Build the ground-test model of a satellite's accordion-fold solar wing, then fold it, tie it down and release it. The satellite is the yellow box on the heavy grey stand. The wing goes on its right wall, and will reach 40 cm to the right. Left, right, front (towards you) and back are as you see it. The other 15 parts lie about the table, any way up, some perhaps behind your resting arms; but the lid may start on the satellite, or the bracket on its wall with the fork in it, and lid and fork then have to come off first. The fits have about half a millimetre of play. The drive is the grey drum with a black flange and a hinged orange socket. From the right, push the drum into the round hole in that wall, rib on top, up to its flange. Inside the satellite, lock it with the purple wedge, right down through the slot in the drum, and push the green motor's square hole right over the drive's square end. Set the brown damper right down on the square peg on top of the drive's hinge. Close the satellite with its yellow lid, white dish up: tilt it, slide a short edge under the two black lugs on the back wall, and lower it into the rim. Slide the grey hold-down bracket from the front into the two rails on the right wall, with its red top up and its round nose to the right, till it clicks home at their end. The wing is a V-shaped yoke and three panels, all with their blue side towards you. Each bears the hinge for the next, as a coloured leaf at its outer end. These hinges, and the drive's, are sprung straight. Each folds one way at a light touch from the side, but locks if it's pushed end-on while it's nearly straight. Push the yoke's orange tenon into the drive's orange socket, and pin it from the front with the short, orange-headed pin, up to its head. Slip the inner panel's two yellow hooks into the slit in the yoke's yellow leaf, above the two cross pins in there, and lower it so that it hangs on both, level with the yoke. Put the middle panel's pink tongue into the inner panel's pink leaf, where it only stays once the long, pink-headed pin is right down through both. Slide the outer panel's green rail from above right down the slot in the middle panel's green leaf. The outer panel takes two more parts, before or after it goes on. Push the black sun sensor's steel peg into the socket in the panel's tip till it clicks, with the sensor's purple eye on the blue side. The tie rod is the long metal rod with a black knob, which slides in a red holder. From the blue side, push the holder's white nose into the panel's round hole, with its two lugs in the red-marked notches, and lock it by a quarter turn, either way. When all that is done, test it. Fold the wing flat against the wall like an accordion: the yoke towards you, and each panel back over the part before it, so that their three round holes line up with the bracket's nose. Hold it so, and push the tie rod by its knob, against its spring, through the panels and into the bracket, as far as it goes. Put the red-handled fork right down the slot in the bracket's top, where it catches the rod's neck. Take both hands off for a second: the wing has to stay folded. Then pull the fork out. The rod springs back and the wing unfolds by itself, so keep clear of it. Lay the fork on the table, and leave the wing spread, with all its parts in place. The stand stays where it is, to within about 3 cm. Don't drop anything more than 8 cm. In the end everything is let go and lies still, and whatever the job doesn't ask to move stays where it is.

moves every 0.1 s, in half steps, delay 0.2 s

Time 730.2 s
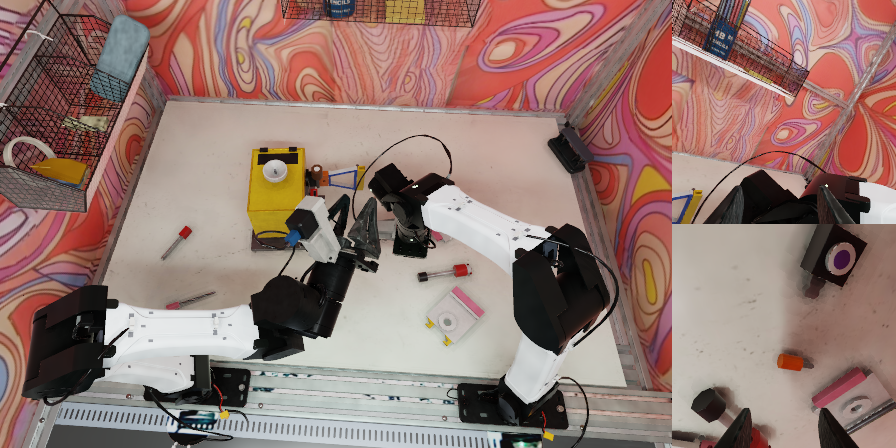C562 R542700346516597518515479597040 L510626329535477591578454458046

R496498498497442485500
R496498498497442485500
R496498498495442484500
R496498495495440484500
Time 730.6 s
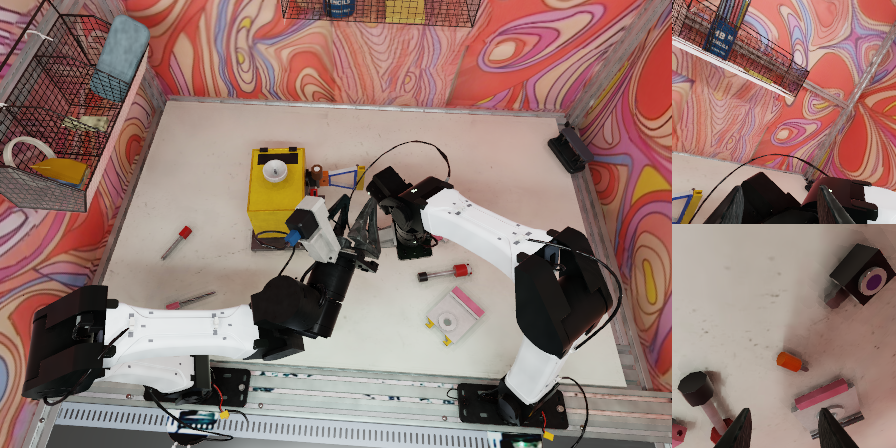C562 R542699345518596521488481597040 L510626329535477591578454458046

R496498495495440484500
R498498494495442484500
R498498497495442484500
R496498495494442482500
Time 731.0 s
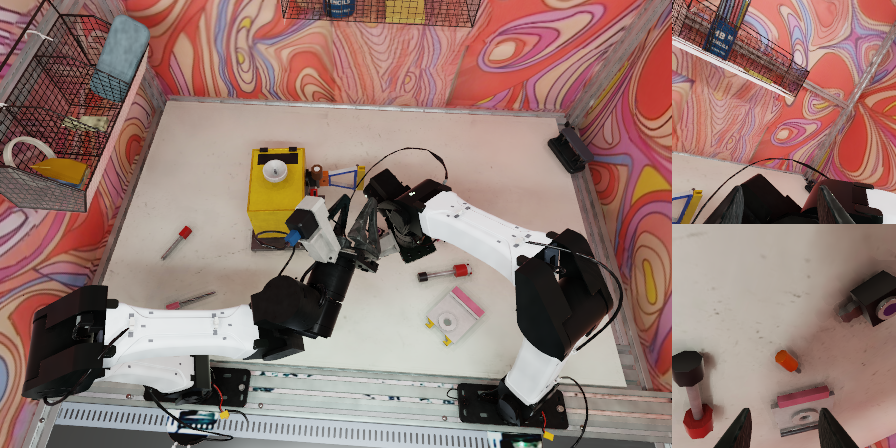C562 R541698345519595524461485591040 L510626329535477591578454458046

R498498494494442482500
R498500494494442482500
R499502496494444482500
R500504497494448482500
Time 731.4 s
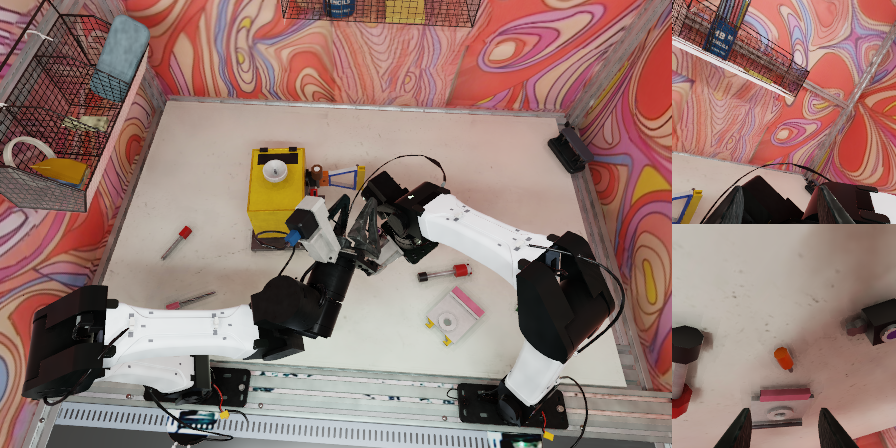C562 R541698345520594527438491578040 L510626329535477591578454458046

R503512500495460486500
R504516502496472491500
R504520502498482494500
R506520505498486497500
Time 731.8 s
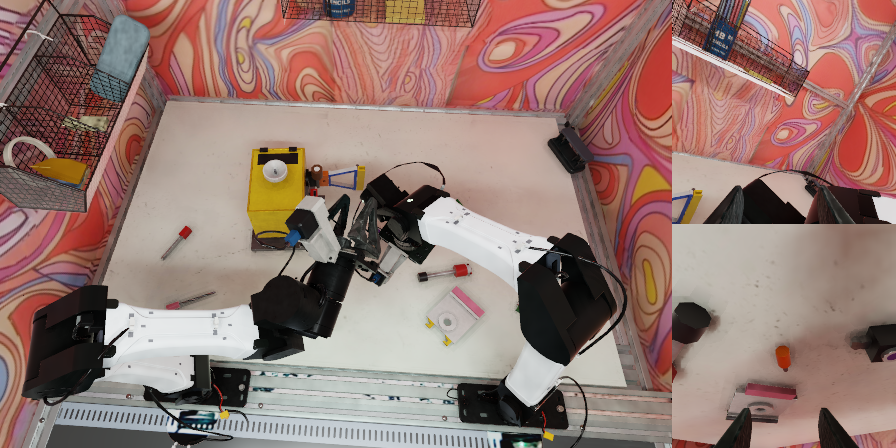C562 R541698345521593529422498563040 L510626329535477591578454458046

R508524504498490497500
R508524504498492497500
R507520502498494497500
R508518501496496498500
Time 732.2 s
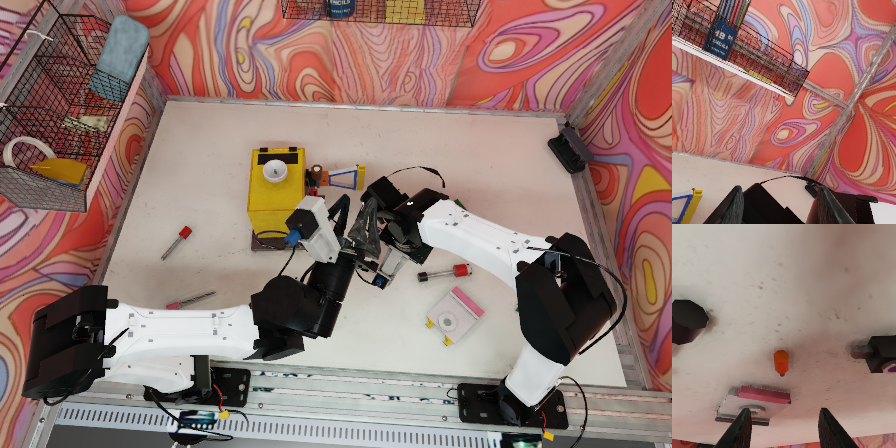C562 R541700345521593531419499558040 L510626329535477591578454458046

R508516501
R509516498495498496500
R508516497495498496500
R508518497495498496500
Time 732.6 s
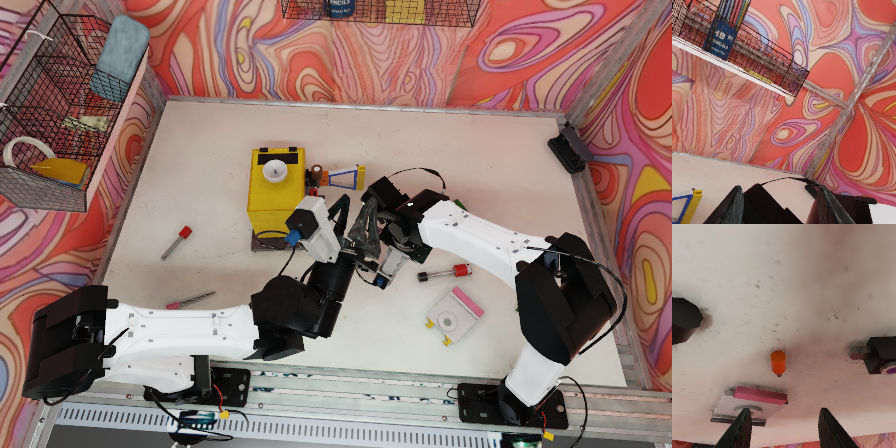C562 R541700346520593532418498557040 L510626329535477591578454458046

R508518497495498496500
R508516497
R508516497495498496500
R508516497
R508516497
R508516497
R508516497
R506516498
R505514496
R502508499
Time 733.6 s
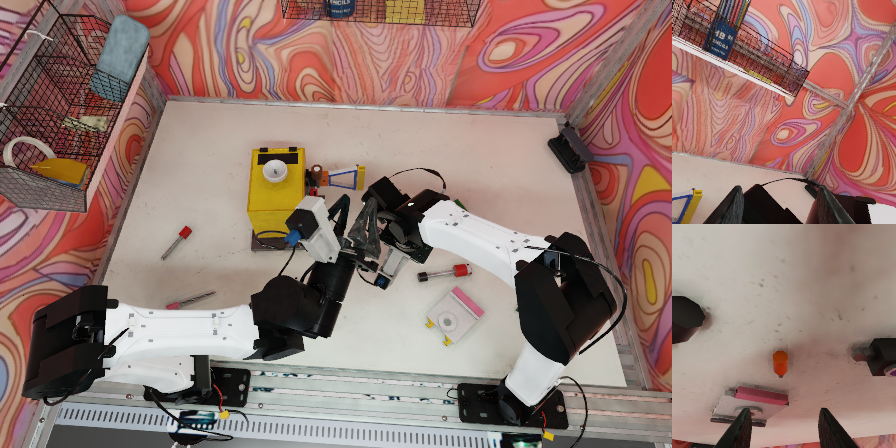C562 R541701346521593531417500556040 L510626329535477591578454458046

hold
hold
hold
R501514504
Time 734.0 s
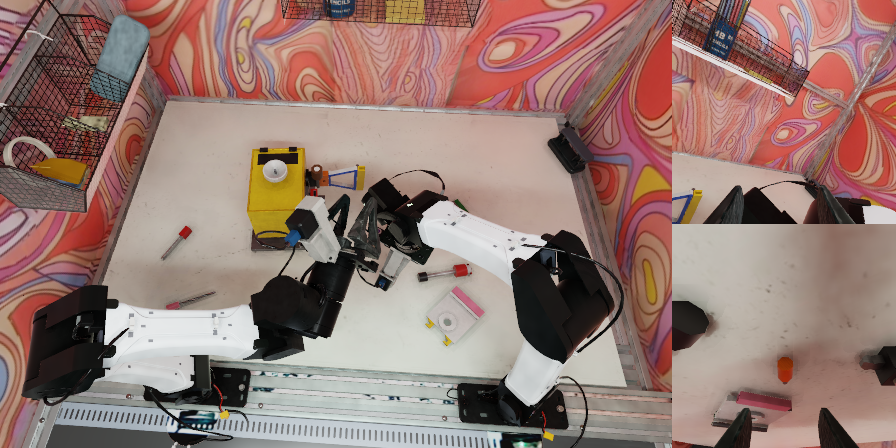C562 R542702345521593530417501556040 L510626329535477591578454458046

R502526506
R504534509
R503534510
R500524510
R498518511
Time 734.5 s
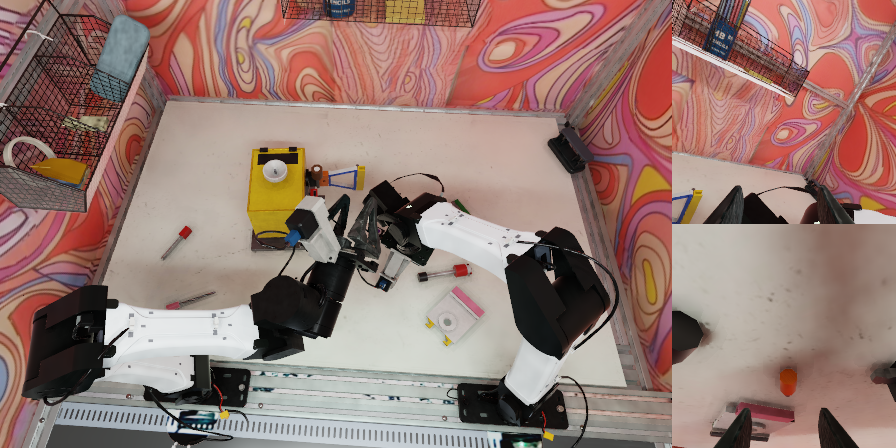C562 R543706346522593529417502556040 L510626329535477591578454458046

R497516510
R499514508
R498516507
R499516506
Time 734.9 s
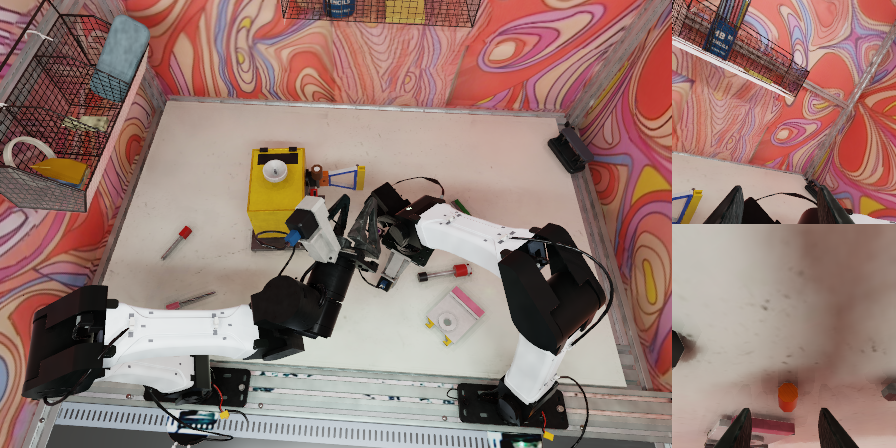C562 R544709347522593530417501556040 L510626329535477591578454458046

R499516506
R501514504
R498510504
R496506501
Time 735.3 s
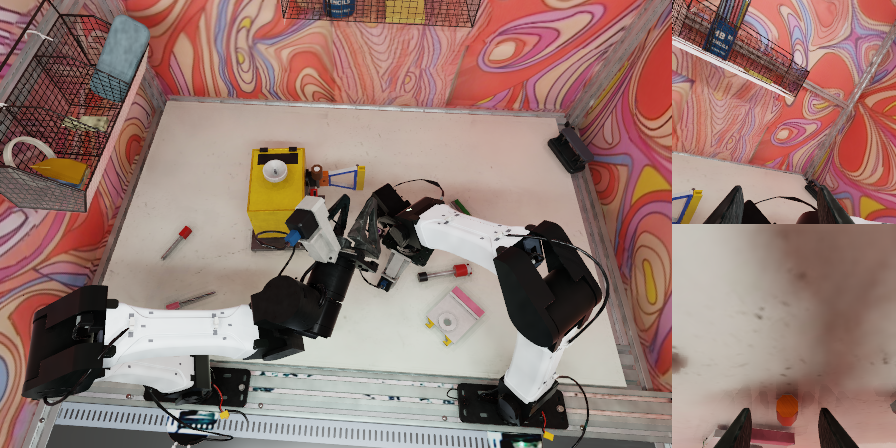C562 R544711348522593530417501556040 L510626329535477591578454458046

R496504501
R496504498
R496504498
R498504497
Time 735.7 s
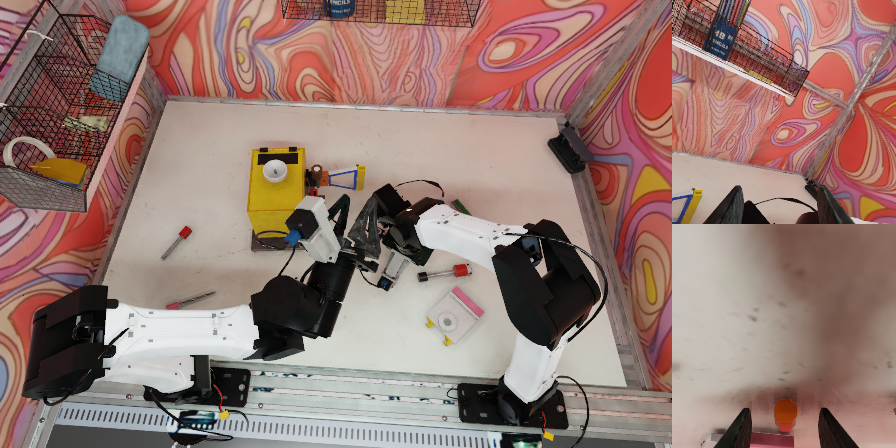C562 R544712349522593530417501556040 L510626329535477591578454458046

R496502498
R498502497
R496502498
R496502498
R496502498
R496502498
R496502498
R496502498
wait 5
R500500500501500502460
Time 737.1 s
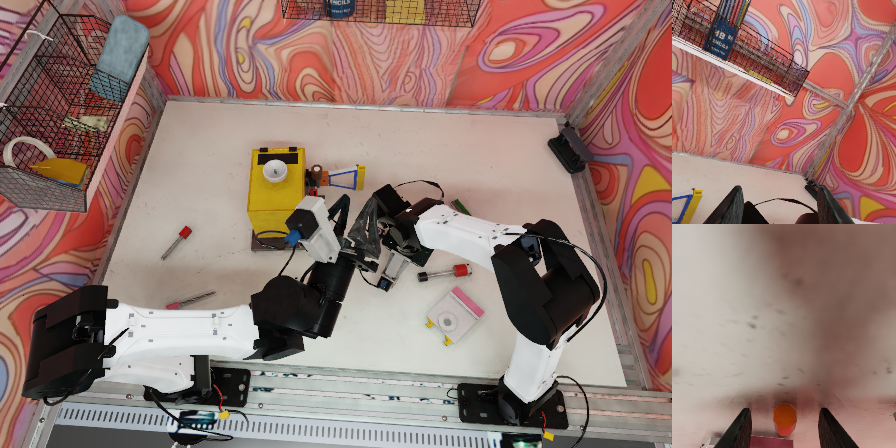C562 R544712349521593530417501556040 L510626329535477591578454458046

R500500500501500502460
R500500500501500502483
R500500500501500502491
R500500500501500502491
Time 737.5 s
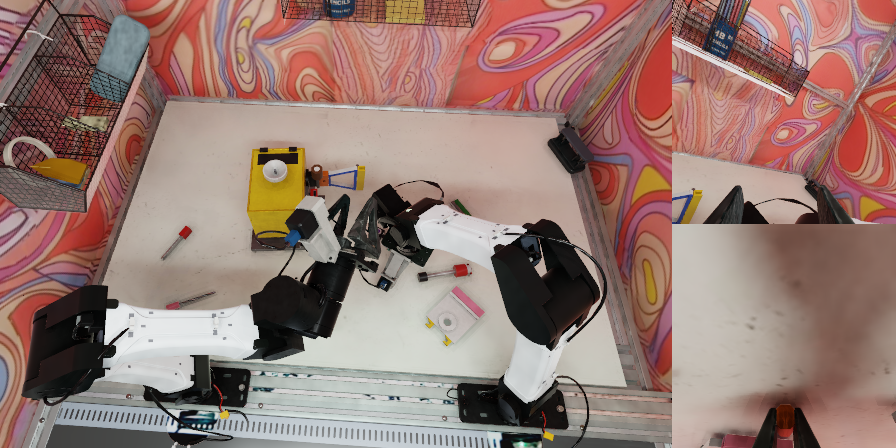C562 R544712349521593530417501556011 L510626329535477591578454458046

R500500500500500500491
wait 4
R503498500 L498520507498496511500
L493538515497490520500
L491568522494486532500
L487592527492480543500
L488580524493482538500
L483582525492482540500
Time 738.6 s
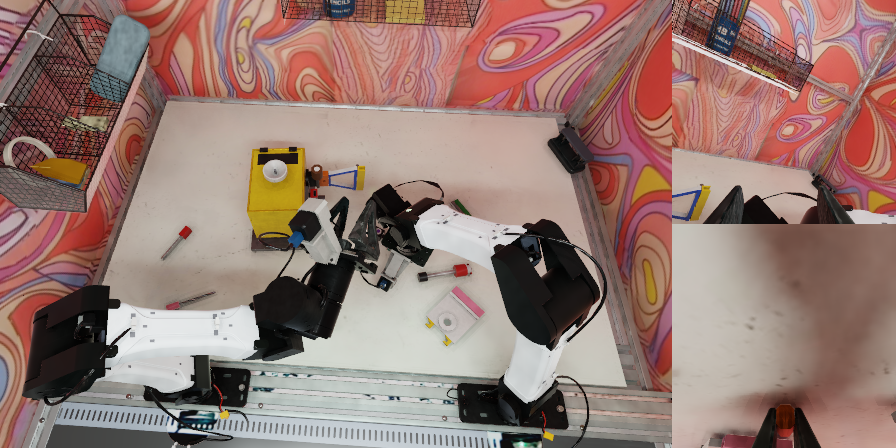C562 R544712349521593530417501556011 L510630330534480592582459460046

L478582524492482543500
L479570523493484535500
L478578521492484540500
L473584520492482543500
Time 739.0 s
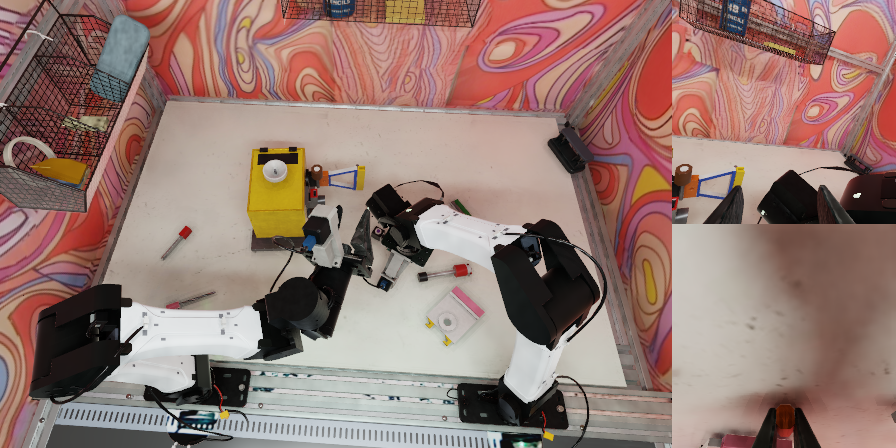C562 R544712349521593530417501556011 L508641333531489595591473467046

L473570517494484536500
L469576518494484539500
L463580520494482542500
L467564517494484536500
